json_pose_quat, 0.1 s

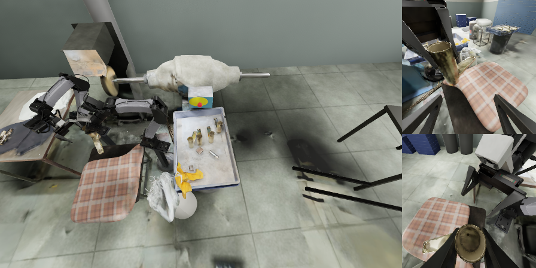R -131 35 278, -45 67 -59, 83 56 -1, 39. L -163 110 241, -17 -92 -36, -98 18 -1, 92. Camera -431 -720 1027, 51 14 -85, 27 -96 0
{"right": {"position": [-0.131, 0.035, 0.278], "rotation": [0.400, -0.422, -0.786, -0.211], "gripper": 0.039}, "left": {"position": [-0.163, 0.110, 0.241], "rotation": [0.435, 0.525, -0.634, 0.364], "gripper": 0.092}}

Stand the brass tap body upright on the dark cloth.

{"right": {"position": [-0.144, 0.072, 0.277], "rotation": [0.398, -0.424, -0.786, -0.211], "gripper": 0.000}}
